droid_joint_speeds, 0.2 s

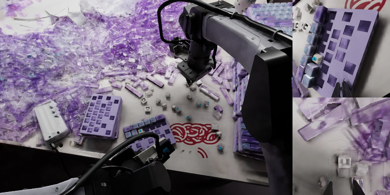R joints 24 138 119 -70 1 -21, 432 -40 43, 3 0 -100, 70 -71 2, 24. L joints -63 67 15 -12 -36 -6, 181 91 27, 68 -5 -73, -56 -68 -48, 2. Camera 52 14 571, 49 14 -86, 16 -98 -7

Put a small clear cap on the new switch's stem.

[0.00, 0.00, 0.01, 0.00, 0.00, 0.00, 0.74, 0.02, 0.01, 0.00, 0.01, 0.03, 0.02, 0.98]
